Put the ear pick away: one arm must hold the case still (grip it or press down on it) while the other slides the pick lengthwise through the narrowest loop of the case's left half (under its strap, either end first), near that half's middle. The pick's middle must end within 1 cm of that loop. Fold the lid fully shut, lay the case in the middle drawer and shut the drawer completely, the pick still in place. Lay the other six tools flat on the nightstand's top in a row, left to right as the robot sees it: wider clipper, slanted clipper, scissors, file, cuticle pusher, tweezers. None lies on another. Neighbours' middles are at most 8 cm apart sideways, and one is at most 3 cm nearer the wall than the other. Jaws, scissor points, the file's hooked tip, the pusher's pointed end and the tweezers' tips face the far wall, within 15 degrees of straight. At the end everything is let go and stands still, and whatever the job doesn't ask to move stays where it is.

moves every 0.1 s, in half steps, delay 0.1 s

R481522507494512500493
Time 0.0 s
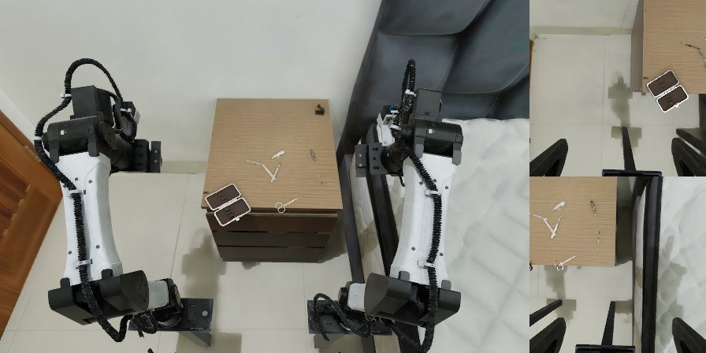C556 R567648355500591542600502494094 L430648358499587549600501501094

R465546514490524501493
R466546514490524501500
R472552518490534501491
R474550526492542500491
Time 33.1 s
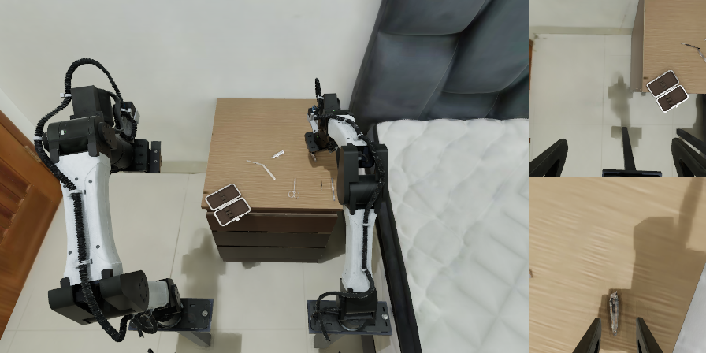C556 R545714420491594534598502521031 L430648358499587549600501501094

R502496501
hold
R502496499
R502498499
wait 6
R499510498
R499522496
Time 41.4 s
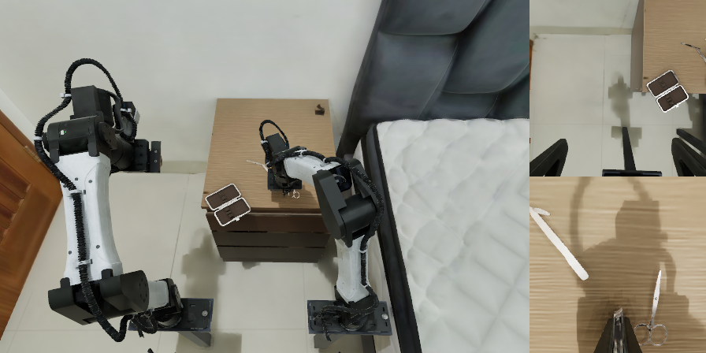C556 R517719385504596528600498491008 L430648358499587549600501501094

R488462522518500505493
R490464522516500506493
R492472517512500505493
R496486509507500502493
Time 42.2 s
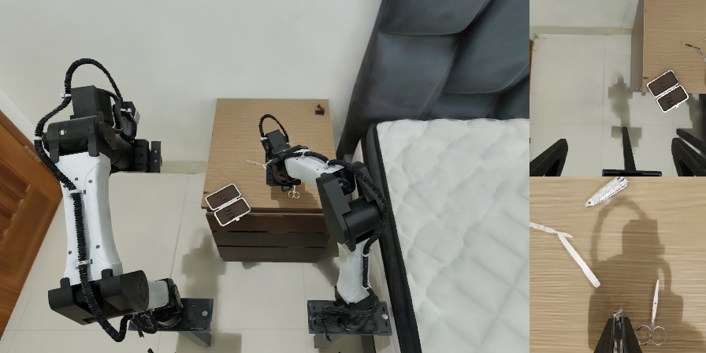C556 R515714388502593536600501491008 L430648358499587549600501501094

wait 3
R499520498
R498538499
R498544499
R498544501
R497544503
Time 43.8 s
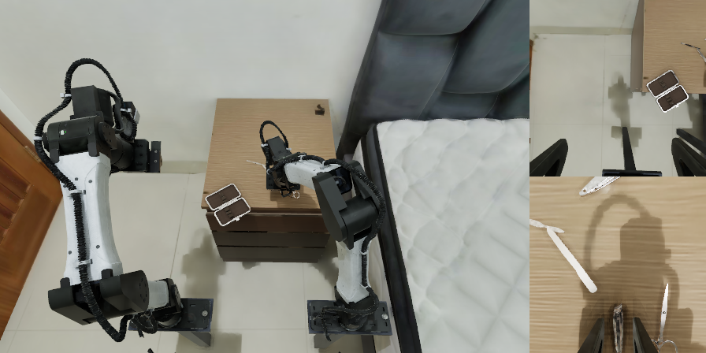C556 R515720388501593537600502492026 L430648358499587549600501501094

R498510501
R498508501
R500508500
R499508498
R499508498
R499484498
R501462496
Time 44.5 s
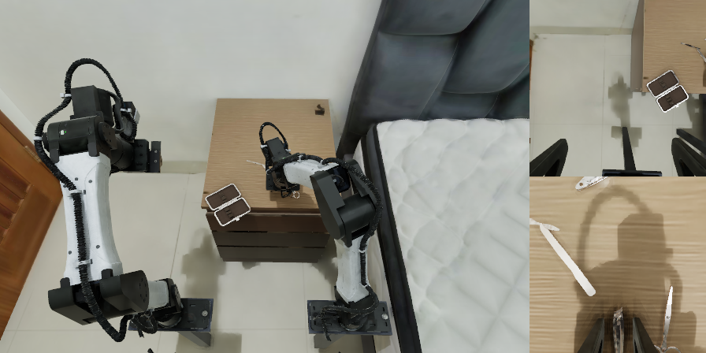C556 R515721388501593537600502491026 L430648358499587549600501501094

R501448496
R501438496
R501436496
R502434493
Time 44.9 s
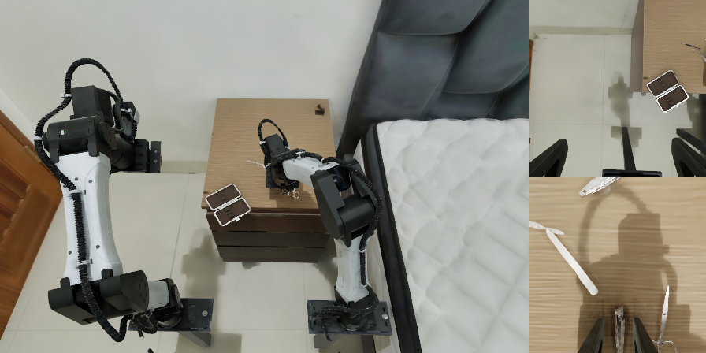C556 R515719388502594535600501491026 L430648358499587549600501501094

R502422516504506501500
R499404542507512502500
R500408571511520503510
R506438579510526499510
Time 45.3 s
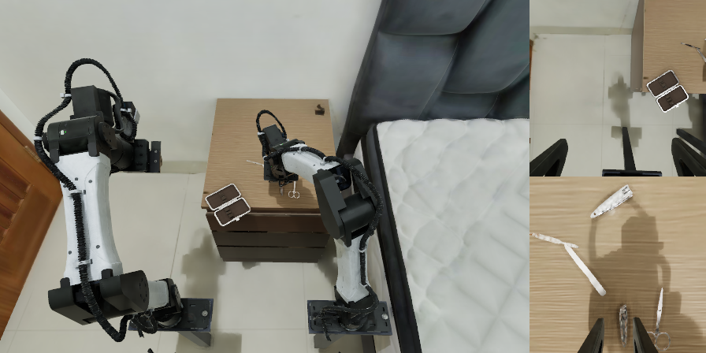C556 R513710393502593537599503489028 L430648358499587549600501501094

R516480556501526496506
R527504551496528493506
R529500558498530492506
R526488555502526493500
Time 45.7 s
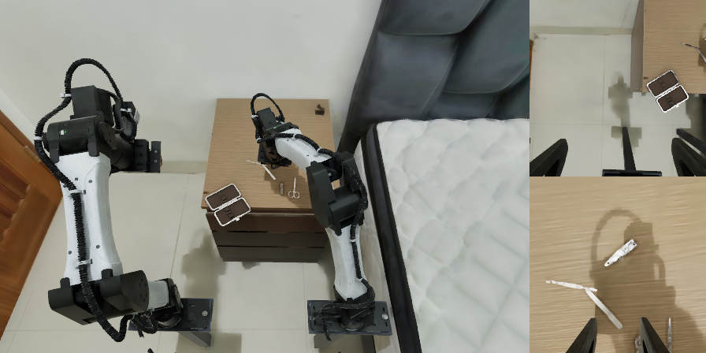C556 R510707405505592540598504479039 L430648358499587549600501501094

R525490551505526495505
R526496538502524493505
R526498538502522493500
R526498532502518493500
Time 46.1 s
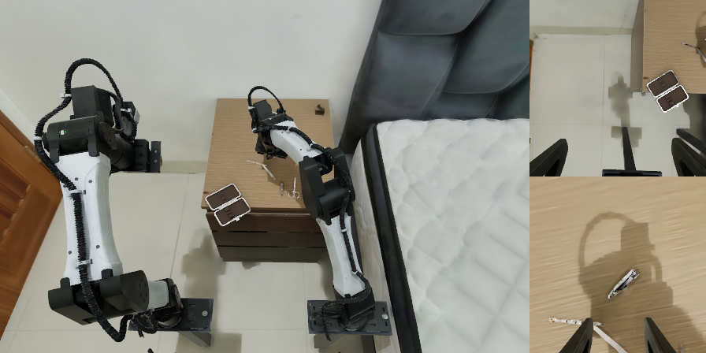C556 R510709415510590542595504469045 L430648358499587549600501501094

R529500521500516494500
R527498515501512496500
R524498512501510496500
R524498510501510496500
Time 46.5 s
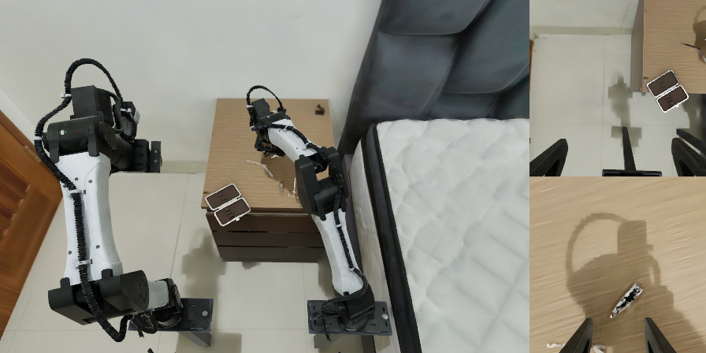C556 R510712419513590542593503464045 L430648358499587549600501501094

R522498510501508496500
R522498512501508496500
R520496513501508496500
R522490510503508495500
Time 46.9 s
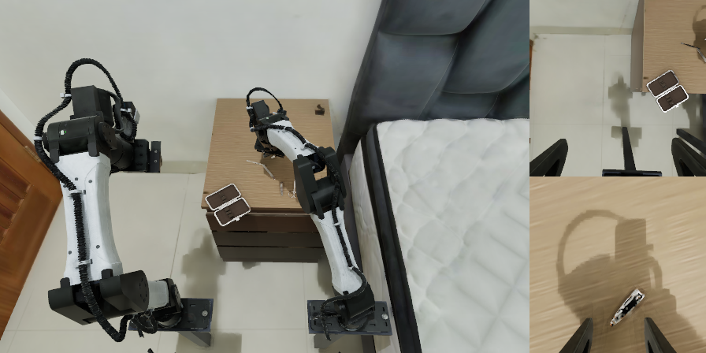C556 R510714421514590541593503462045 L430648358499587549600501501094

R522486504501506496500
R523482502501506496500
R521482500501504496500
R521482500501504496500
R521482500501504496500
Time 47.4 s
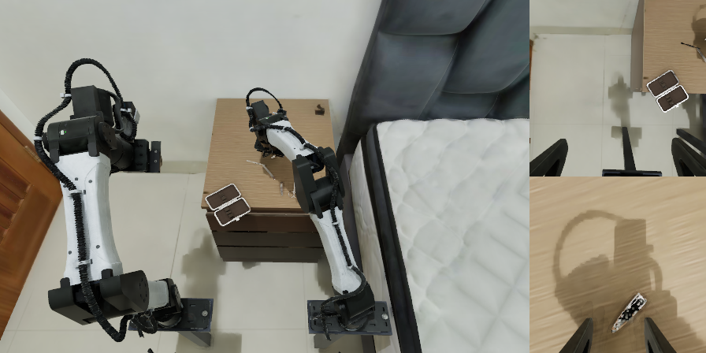C556 R510715422515590542592503461045 L430648358499587549600501501094

R519484501
R515484500
R506484500
R500484500
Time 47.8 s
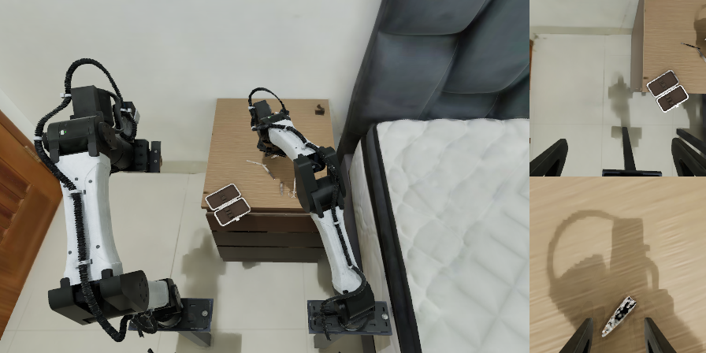C556 R513715421517590541591501460045 L430648358499587549600501501094

R496484501
R497484503
R497484503
R497484503
R496486501
R496486501
R496488501
R496488501
R496490501
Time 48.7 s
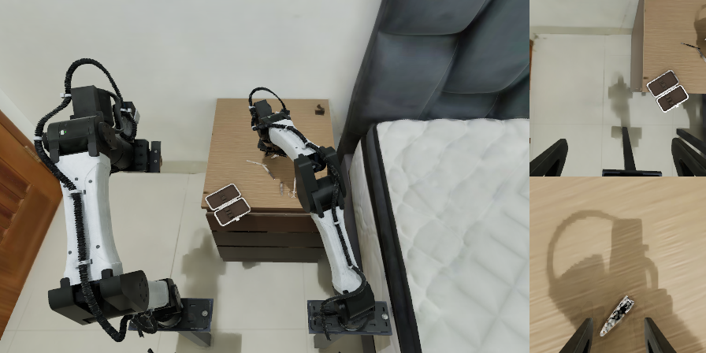C556 R513715421518590541591500459045 L430648358499587549600501501094

R498494501
hold
hold
hold
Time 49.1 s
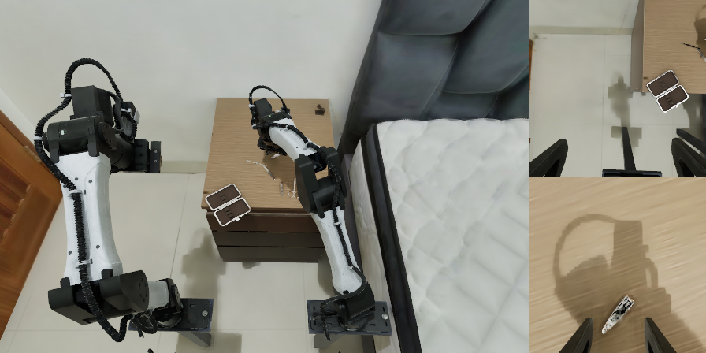C556 R513713422517589542591501459045 L430648358499587549600501501094

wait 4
R502516501500512500500
R502528501500522500500
R504530501500524500500
R508546500498520499500
R510570491491516496500
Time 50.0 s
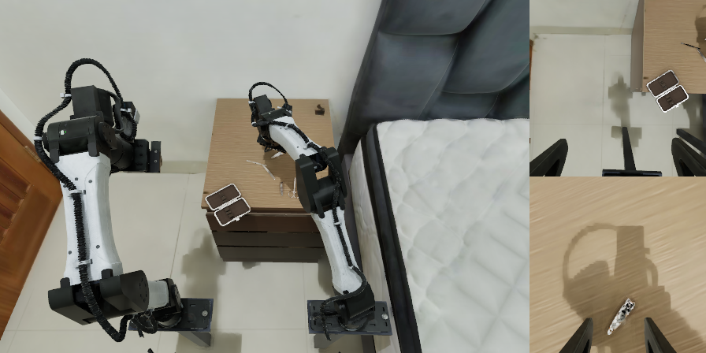C556 R513710424518588544588506453045 L430648358499587549600501501094

R509580489488512495500
R507582490488510495500
R507582488488508493500
R505580490490506495500
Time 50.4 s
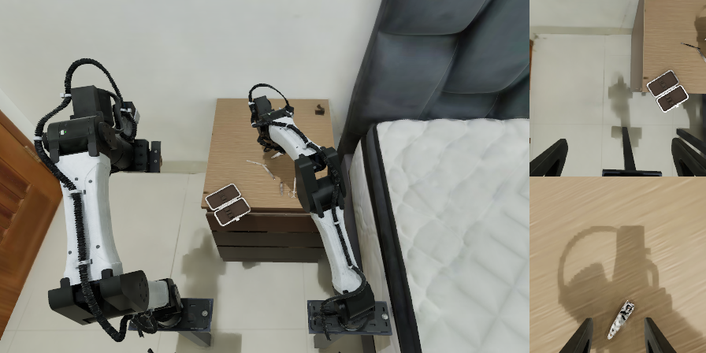C556 R514711424519588544586506449045 L430648358499587549600501501094

R505580490490504495500
R504584491490504495500
R504584491490504495500
R505582488490504495500
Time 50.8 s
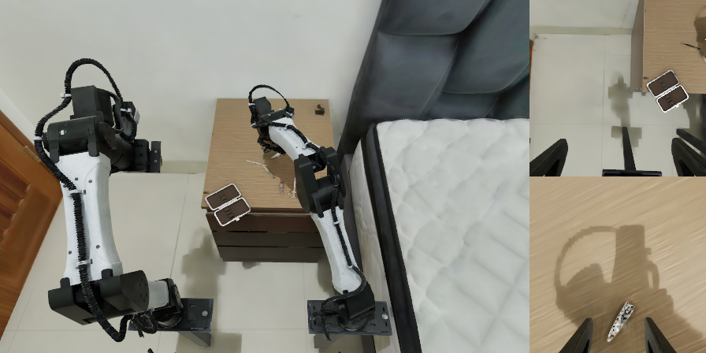C556 R514712424520588544585507448045 L430648358499587549600501501094

R505580488488502493500
R505576488488502493500
R503572489490502495500
R504570491490502495500
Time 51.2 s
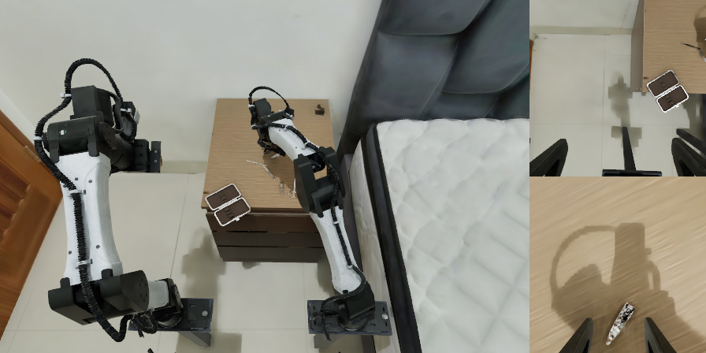C556 R514714424520588543585506448045 L430648358499587549600501501094

R504562491490502495500
R502546491493502496500
R500522494
R500500500500500500500
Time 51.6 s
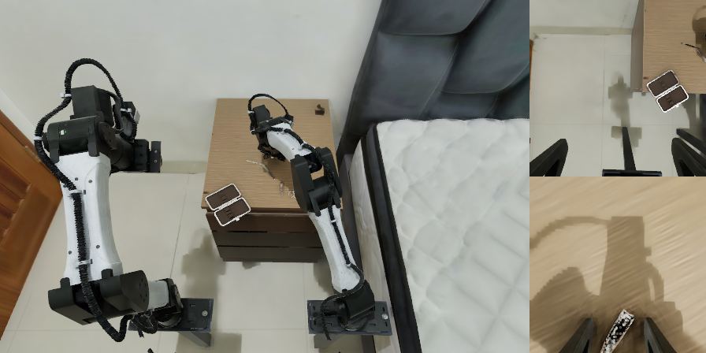C556 R515721423522589540585502447045 L430648358499587549600501501094

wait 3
R500504500
R500508500
R500508500
R500508500
R501508498
R501508498
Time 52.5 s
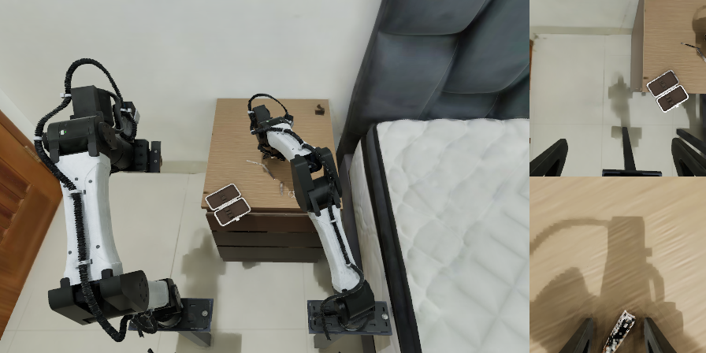C556 R515721423522589540585503447045 L430648358499587549600501501094

R501508498
R501508496
R501508496
R501508496
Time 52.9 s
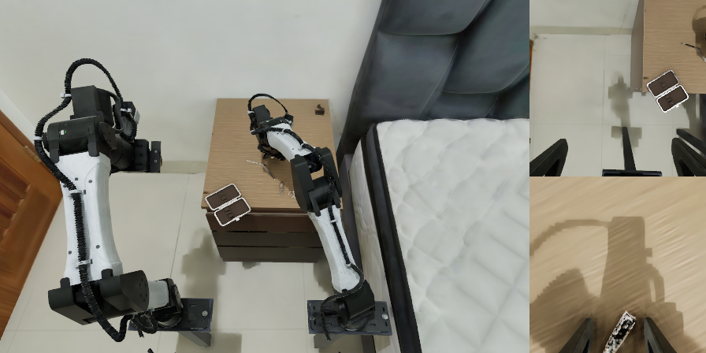C556 R514721423522588541585503447045 L430648358499587549600501501094

R501508496
R501508496
R501508496
R501508496
R501508496
R501506496498500501460
R501506496498500501460
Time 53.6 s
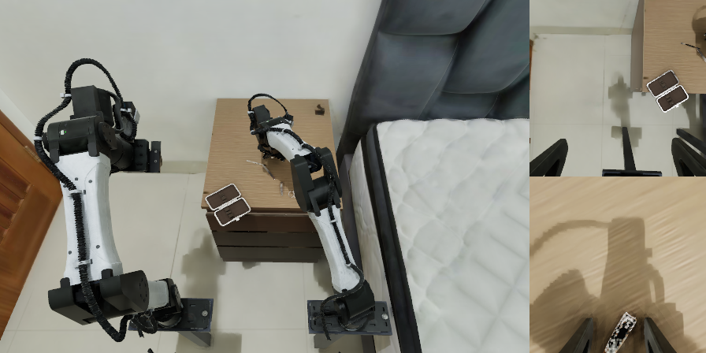C556 R514721424523588541585503447035 L430648358499587549600501501094

R502508493496500499475
R502506491494500500491
R504506491494500500491
R502506493496500499491
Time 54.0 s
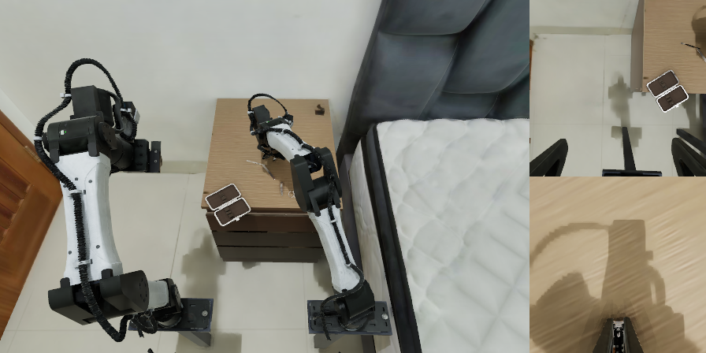C556 R514721424522588542585504447009 L430648358499587549600501501094

R500482494
R500458494
R502444493
R499430498
R496424507505500505491
R492420517510500505491
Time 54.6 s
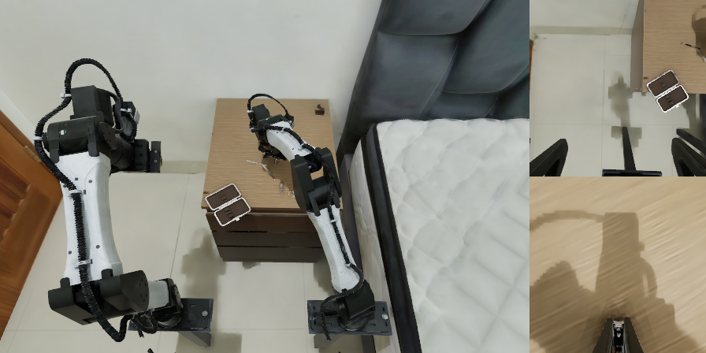C556 R516720421525590536585498447009 L430648358499587549600501501094

R491428519512500507491
R492434521512500507491
R493446519512500505491
R492446521514500506491
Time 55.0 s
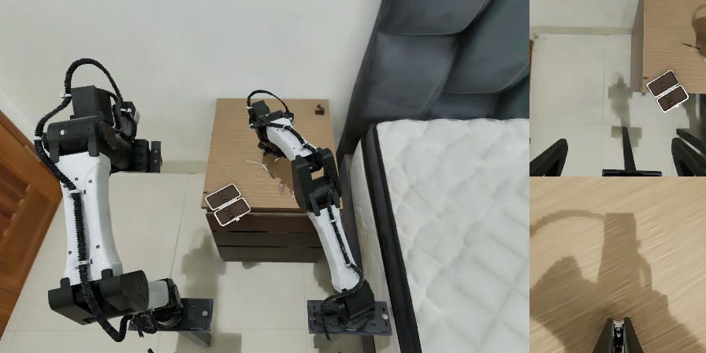C556 R515717420525590535585497447009 L430648358499587549600501501094

R485436506514492506491
R481426491514484506491
R479424469514476506491
R467406466519468509491
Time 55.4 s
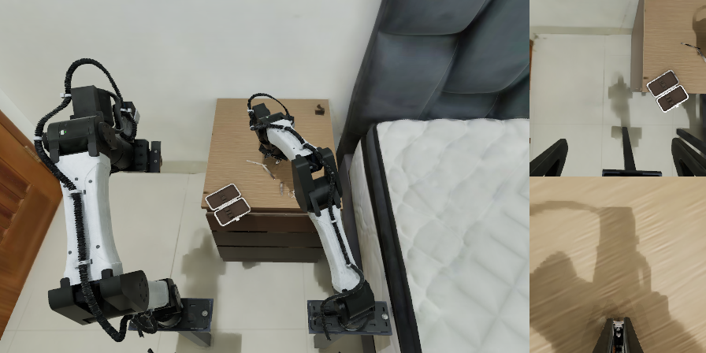C556 R517719416525592530586493449009 L430648358499587549600501501094

R453394468527462513491
R446396472529458515491
R446414464529456515491
R446428457527456515491
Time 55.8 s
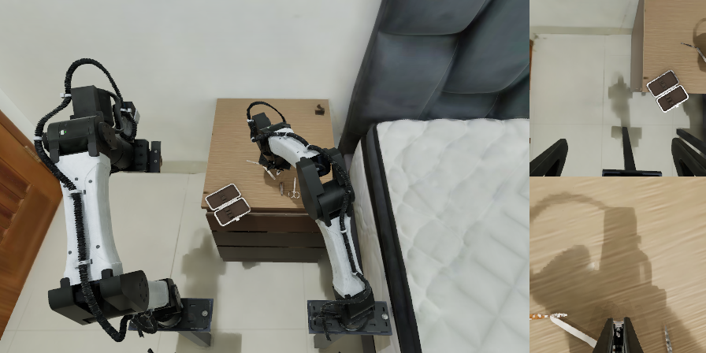C556 R514716403520593532593493464009 L430648358499587549600501501094

R455434480525466514491
R453436489527470515491
R455440496527474515491
R460446484525476514491
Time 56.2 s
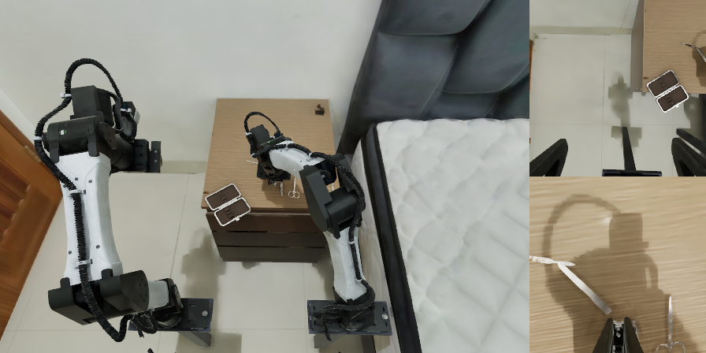C556 R511716393513593535598494479009 L430648358499587549600501501094

R459442489525478514491
R462436507525482516491
R466440514525488516491
R468444520525492516491
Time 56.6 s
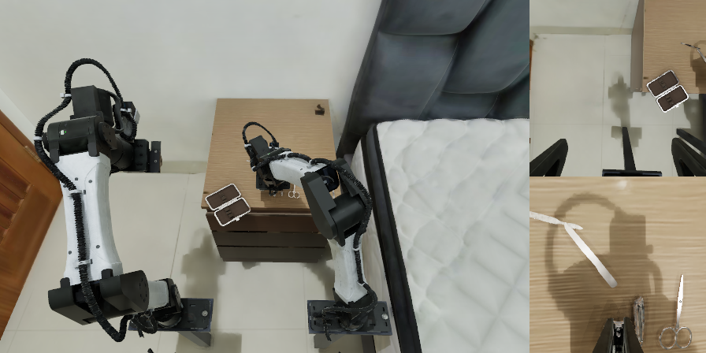C556 R509718387510593535599494488009 L430648358499587549600501501094

R471450517525492514491
R471452517523492514491
R470448519523494514491
R471446521523494516491
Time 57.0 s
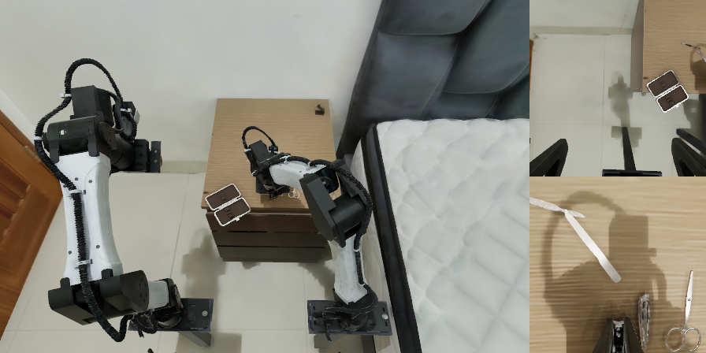C556 R509721385509593536599494490009 L430648358499587549600501501094

R470446519523494514491
R473446520523496514491
R473444520520496513491
R474446520520496513491
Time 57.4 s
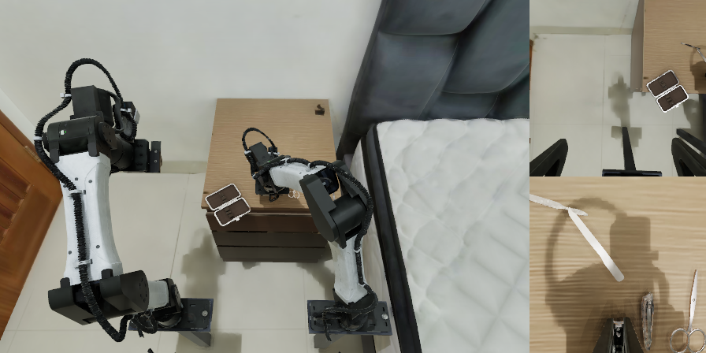C556 R508721385508592537599496490009 L430648358499587549600501501094

R477444521520496513491
R477446521520496513491
R477446521520496511491
R479448521518496512491
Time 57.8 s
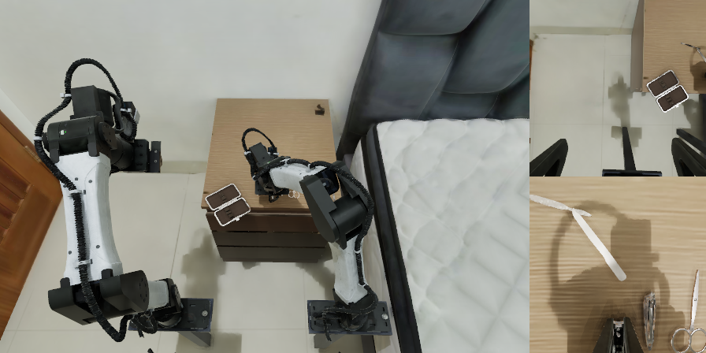C556 R508720385506592539600497491009 L430648358499587549600501501094

R482456518515498508491
R491474513508498506491
R497494505
hold
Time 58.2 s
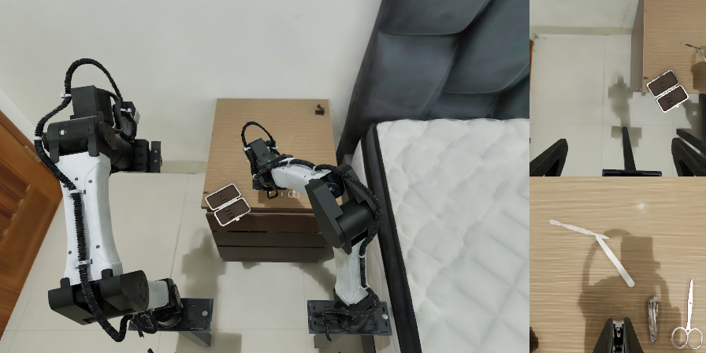C556 R505714387502589546600502492009 L430648358499587549600501501094

R502504499
R502504499
R502504499
R502504501
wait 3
R500520500
R500538500499502498491
R502546499
R505554496
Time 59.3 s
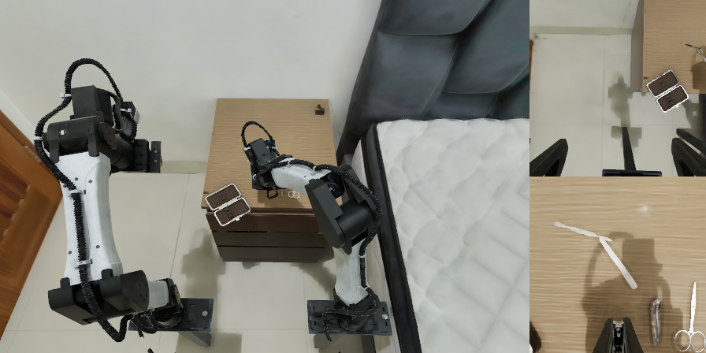C556 R505714388500588547600504493009 L430648358499587549600501501094

R507554496496502495491
R505550496
R506540498
R505532496
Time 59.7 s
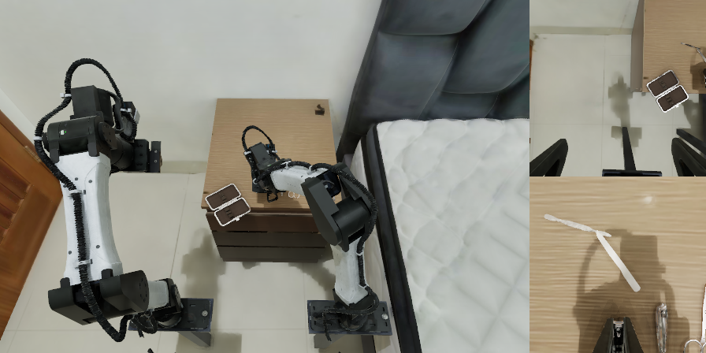C556 R505718388500588547600503493009 L430648358499587549600501501094

R507528496497502497519
R507528496497502497519
R507528494495502495515
R508528491495502495500
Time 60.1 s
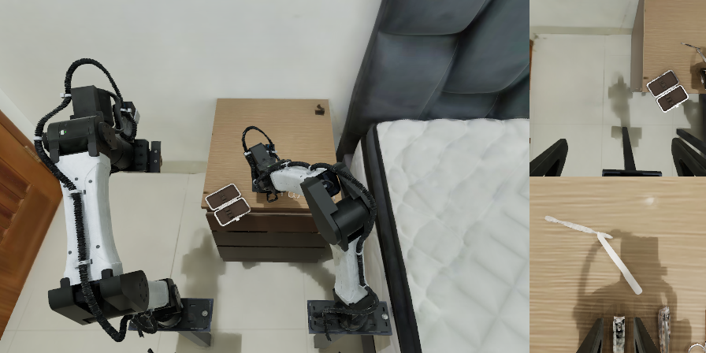C556 R504719388500588547600504493027 L430648358499587549600501501094

R509526493495502495500
R507516494
R505508496
R505508496
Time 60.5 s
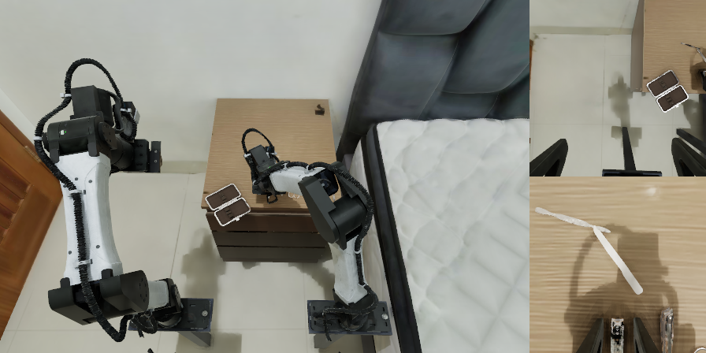C556 R505721388501589546600503493027 L430648358499587549600501501094

R505508496
R505508496
R505486496
R505462496
R505450496
R503436497
R502428499
R499420504
R495404520504490505500
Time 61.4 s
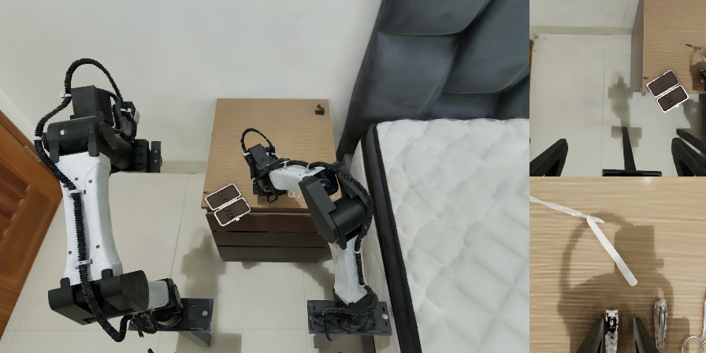C556 R506721386504591541600499493027 L430648358499587549600501501094

R492388531502480506500
R485388544498466507500
R488402545494456508500
R490430536487448506500
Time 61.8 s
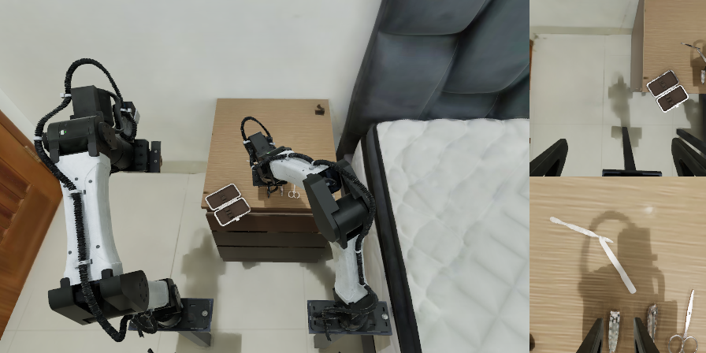C556 R505712391501591541600499500027 L430648358499587549600501501094

R489458526482444501500
R485482521479442498500
R484494517476442496500
R485498515476444496500
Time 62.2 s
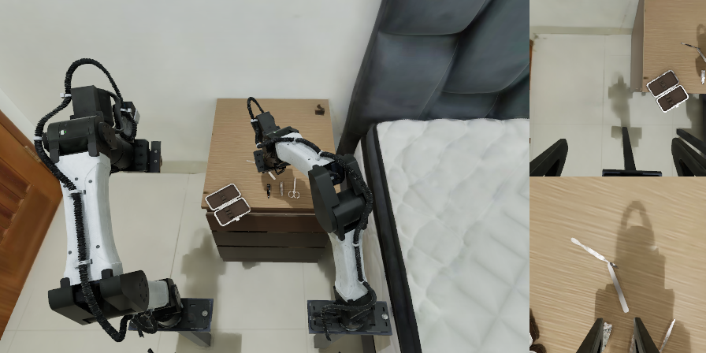C556 R505708398494594534598498522027 L430648358499587549600501501094

R488496516481448499500
R490492509484456501500
R491494498488466501500
R490492495491474505500
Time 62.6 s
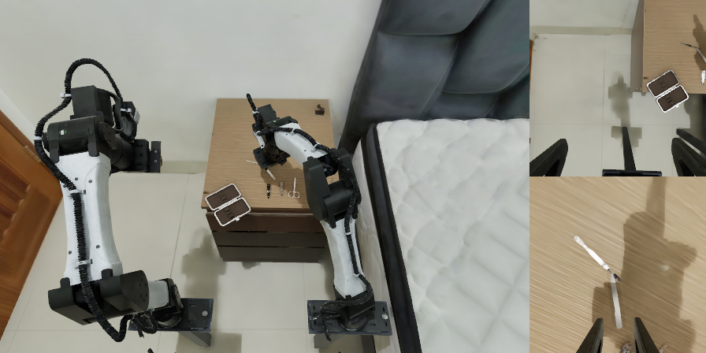C556 R505712403491597524591498542027 L430648358499587549600501501094

R490490495493480506500
R490490501495484505500
R491488505498488507500
R491488507498488507500
